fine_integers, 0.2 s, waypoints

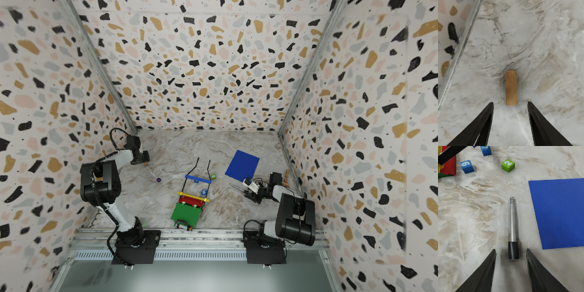R 232 -250 26, 34 61 -72, 88 -48 0, 47. L 427 396 60, 47 16 -87, 33 -94 0, 54. Camera -133 -52 872, 64 -3 -76, 0 -100 4
23237,-24982,2602,-22448,-13256,-9078,4744,42671,39575,6032,-29154,-4926,-7745,5351

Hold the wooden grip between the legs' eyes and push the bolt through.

23728,-24878,1313,-22799,-13238,-8887,4816,42672,39575,6032,-29152,-4931,-7745,5396
